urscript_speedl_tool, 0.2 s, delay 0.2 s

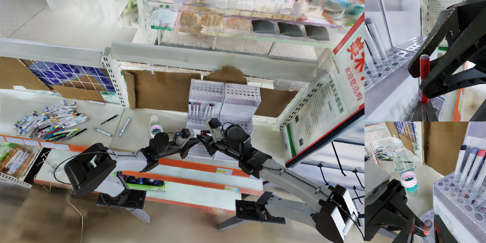R 96 709 389, -72 35 60, 66 9 75, 26. L 84 755 386, 92 13 37, 37 0 -93, 7. Camera 926, 2 84 54, 100 -2 0

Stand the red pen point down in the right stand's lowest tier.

speedl(in_tool([-0.001, 0.011, -0.005, 0.00, 0.00, 0.00]), a=5) # right
rq_move(188) # right
speedl(in_tool([0.000, 0.000, 0.000, 0.00, 0.00, 0.00]), a=5) # left
rq_move(253) # left
